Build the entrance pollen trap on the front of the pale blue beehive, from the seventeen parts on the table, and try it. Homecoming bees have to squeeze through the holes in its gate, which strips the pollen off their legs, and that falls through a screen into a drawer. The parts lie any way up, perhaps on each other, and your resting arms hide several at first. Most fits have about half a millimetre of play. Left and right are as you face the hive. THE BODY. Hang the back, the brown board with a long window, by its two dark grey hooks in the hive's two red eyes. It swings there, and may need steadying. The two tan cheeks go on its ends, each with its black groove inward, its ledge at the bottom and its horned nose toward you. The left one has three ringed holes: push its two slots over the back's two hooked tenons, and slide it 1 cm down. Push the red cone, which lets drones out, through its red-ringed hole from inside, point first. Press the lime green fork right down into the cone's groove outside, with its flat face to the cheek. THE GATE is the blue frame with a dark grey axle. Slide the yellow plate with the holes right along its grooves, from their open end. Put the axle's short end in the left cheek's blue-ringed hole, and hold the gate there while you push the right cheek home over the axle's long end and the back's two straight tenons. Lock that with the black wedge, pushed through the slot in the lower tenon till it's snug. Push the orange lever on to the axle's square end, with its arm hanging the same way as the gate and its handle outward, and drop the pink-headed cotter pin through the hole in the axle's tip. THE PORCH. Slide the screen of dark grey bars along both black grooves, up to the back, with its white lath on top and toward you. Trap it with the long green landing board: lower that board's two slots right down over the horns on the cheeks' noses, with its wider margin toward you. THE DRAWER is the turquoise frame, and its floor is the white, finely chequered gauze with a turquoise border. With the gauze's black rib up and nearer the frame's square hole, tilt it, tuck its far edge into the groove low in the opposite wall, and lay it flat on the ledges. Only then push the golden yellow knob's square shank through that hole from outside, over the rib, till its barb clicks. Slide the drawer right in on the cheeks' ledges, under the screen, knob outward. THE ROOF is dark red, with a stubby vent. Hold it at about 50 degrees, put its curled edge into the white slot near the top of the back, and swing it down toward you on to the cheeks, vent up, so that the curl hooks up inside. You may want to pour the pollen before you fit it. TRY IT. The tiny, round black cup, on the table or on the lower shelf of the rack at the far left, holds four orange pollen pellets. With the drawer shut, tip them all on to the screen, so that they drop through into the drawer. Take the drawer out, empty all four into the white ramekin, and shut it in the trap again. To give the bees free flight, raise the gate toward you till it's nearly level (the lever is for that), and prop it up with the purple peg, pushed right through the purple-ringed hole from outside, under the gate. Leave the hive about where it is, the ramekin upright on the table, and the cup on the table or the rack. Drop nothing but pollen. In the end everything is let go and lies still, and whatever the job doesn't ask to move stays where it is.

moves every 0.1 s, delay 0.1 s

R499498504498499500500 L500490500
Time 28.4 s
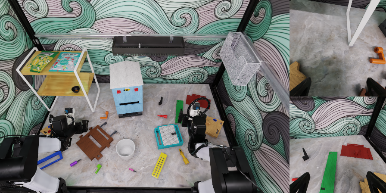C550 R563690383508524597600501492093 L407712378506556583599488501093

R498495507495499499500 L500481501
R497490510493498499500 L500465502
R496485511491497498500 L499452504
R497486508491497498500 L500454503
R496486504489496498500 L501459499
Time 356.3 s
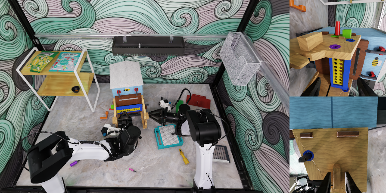C550 R508696379402500518499600498023 L475684369485519597497402519061

R509497494
R507496495
R508495495
R510496495
R511496495
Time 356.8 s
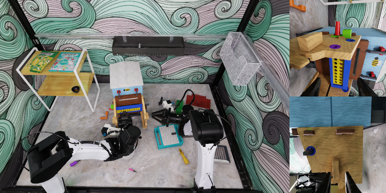C550 R511696378402500517499600498023 L475684369485519597498402519061

R510495495
R506494496
R503494496
R501493497
R501493497
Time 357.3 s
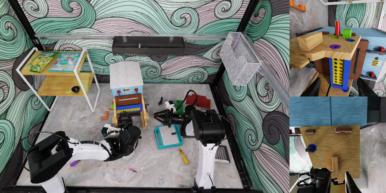C550 R514697378401500517499600498023 L475684369485519597498402519061

R501494497
R501494497
R501493498
R501493499
R501493500
R501496500
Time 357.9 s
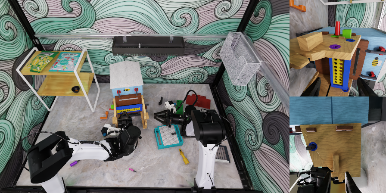C550 R514695377401499516499600499023 L475684369485519597498402519061

hold
hold
hold
R500500503502502499511
R500499506504504498511
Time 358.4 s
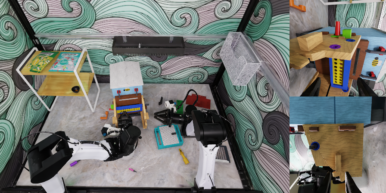C550 R514695377401499516499600499028 L475684369485519597498402519061

R500498512508507497506
R500497517512510496500
R501499522514513494500
R501499525515514493500
R502498526516514492500
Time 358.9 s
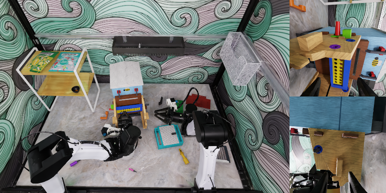C550 R515694381403501525504599512034 L475684369485519597498402519061

R502498527517515490500
R502498527518514489500
R502497527519514487500
R502497527519514485500
R503498526519514484500
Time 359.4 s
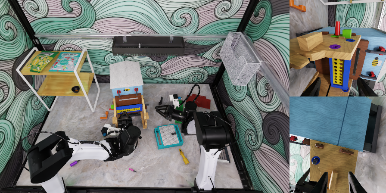C550 R516693389409506541519594529034 L475684369485519597498402519061

R504499525519514482500
R506500525519513481500
R507500524518512479500
R507500523518512478500
R507500520517511477500
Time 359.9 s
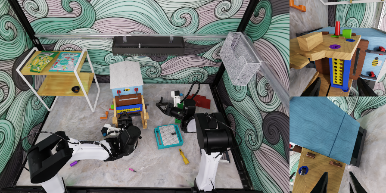C550 R520694396419516557546578543034 L475684369485519597498402519061

R508500518516510477500
R509501518515509476500
R511501518515508475500
R512506520513507474500
R514511522512506473500
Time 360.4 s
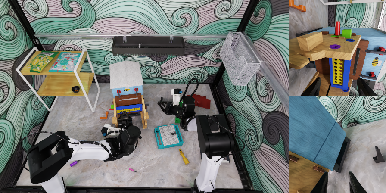C550 R524696401430526567567557547034 L475684369485519597498402519061

R516516523510504472500
R518521523509503471500
R519527522506502471500
R519533519503501473500
R515533515500501478500
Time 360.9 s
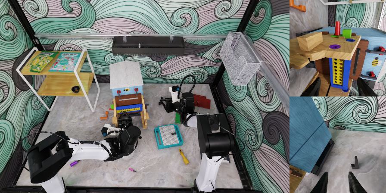C550 R530700408443538573582525551034 L475684369485519597498402519061

R514531512499500481500
R512527512499500484500
R510523512500500486500
R508521510499500489500
R505519509499500492500
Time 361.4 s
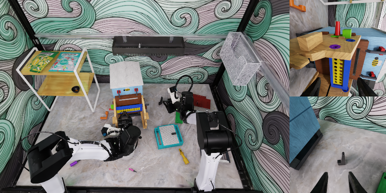C550 R533705410449546573585511552034 L475684369485519597498402519061

R502517510499500494500
R500516512499500496500
R499514510498500497500
R498514509
R497513509
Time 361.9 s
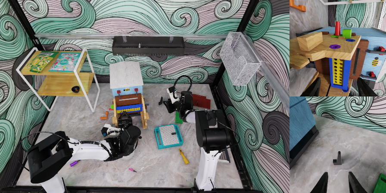C550 R533707412451548573585508552034 L475684369485519597498402519061

R497513508
R498513506
R498512505
R499511505
R499511505
R499511505
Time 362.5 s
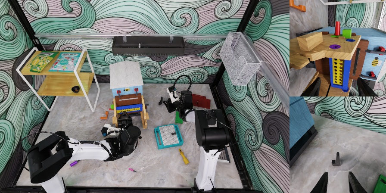C550 R534708414451548573585508552034 L475684369485519597498402519061

R499509503
R499506501
R498501501
R498499501
R498499500
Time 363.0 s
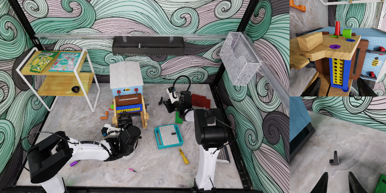C550 R534710415452550572586508551034 L475684369485519597498402519061

R498500499
hold
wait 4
R497503503
R495506507
R491509511
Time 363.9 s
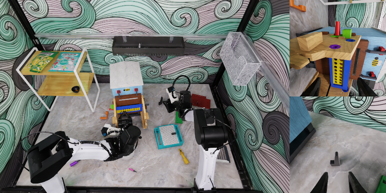C550 R533711415452550572585508552034 L475684369485519597498402519061

R491509513
R492506513
R495502511
R497500510
R497500509
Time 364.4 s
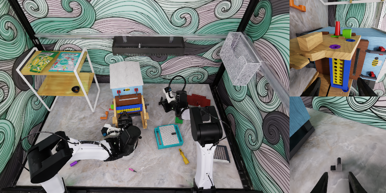C550 R530715418452551571585507553034 L475684369485519597498402519061

R496501510
R496501509
R496500509
R497499509
R498498507
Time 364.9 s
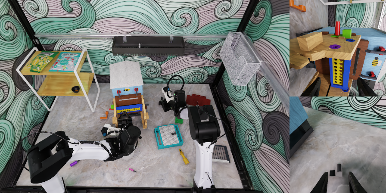C550 R528717421452551571585507553034 L475684369485519597498402519061

R499497505
R500497504
R500496504
R500497504
R500497504
R500497503
R500497502
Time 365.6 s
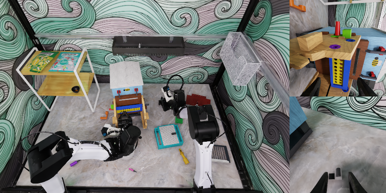C550 R528717422452551571585508552034 L475684369485519597498402519061

R500497502
R500498501
hold
hold
hold
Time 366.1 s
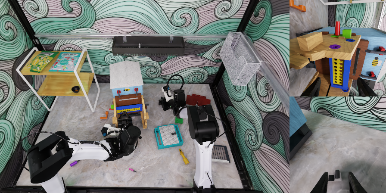C550 R528716422452550572585508552034 L475684369485519597498402519061

R500500500500500500466
R500500500500500500466
R500500500500500500486
R500500500500500500491
R500500500500500500491
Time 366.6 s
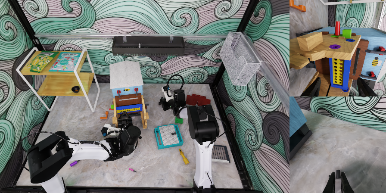C550 R528716422452550572585507552010 L475684369485519597498402519061

R500500500500500500491
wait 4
R500495500
R500491500
R500480500
R500471499
R500467499
R500463498
R500466499
R500473498
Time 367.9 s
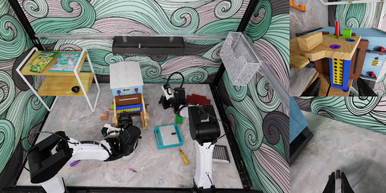C550 R528711423452551572585508551010 L475684369485519597498402519061

R500480498
R501483498
R500482498
R500481499
R500482499
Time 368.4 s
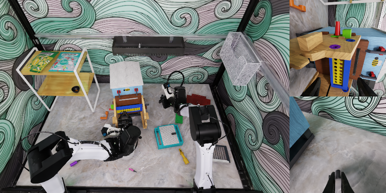C550 R528710422452551571585508551010 L475684369485519597498402519061

R500486500
R500495500
hold
R500504499
R500503500
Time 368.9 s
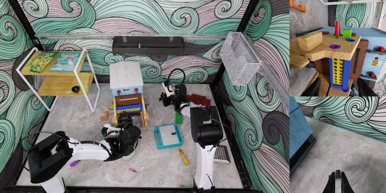C550 R528706422452550572585507552010 L475684369485519597498402519061

R500503500
R500503500
R500503500
R500502500
R500502500
R500502500
R500502500
R501503497497501502491 L505500498499503502471
R502504494494502505491 L510501496499506503471
R503505488488503509491 L521502492498511505484
R504505482483504512491 L529502488498516506500
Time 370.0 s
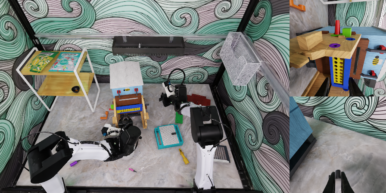C550 R528707421452552570586514549010 L478685368489520597502402520032

R504504477480505515491 L535502484498520507500
R504500474479506517491 L537503483498521508500
R505498473478507517491 L538501482499522508500
R505500470477507518491 L538499482500522508500
R504503468476507517491 L536499480501522508500
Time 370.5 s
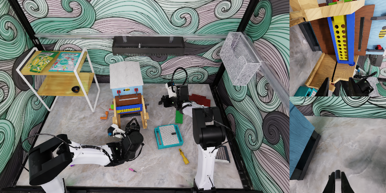C550 R528707415448557563585537537010 L490686362509522597516403521032

R504504467475507517491 L535498479502522508500
R504503467475508517491 L535497478503522507500
R503501466475508517491 L535495477504522506500
R503501465475508517491 L535493478506522506500
R502500465475508517491 L535493478507523507500
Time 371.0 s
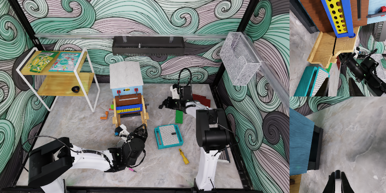C550 R530707406444563553579559514010 L502687354532523592531406513032

R502500464474509517491 L534492482509523507500
R501500464474509517491 L533493486510524507500
R501499463474509516491 L531494490510521506500
R501498463474509516491 L529497492510519506500
R501498463473510516491 L525501497508514504500
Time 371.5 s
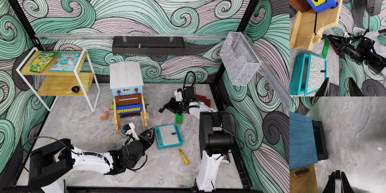C550 R531705398439566544568572487010 L512684349552518583540408495032

R500498463473510516491 L521500503506510502500
R500497462473510516491 L516498507504506500500
R499497462473510515491 L514494510503504498500
R499496462473510515491 L511492508503502496500
R499495462472510515491 L509494505502502496500
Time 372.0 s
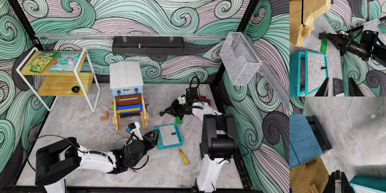C550 R531703389434567535553574458010 L516686349558518580543411489032

R499494462472510515491 L507495504502501497500
R499494461472510515491 L506495504501501497500
R498493461472510515491 L506495504502501497500
R498492460471511515491 L506495504501501497500
R497492461471511515491 L505495503501501497500
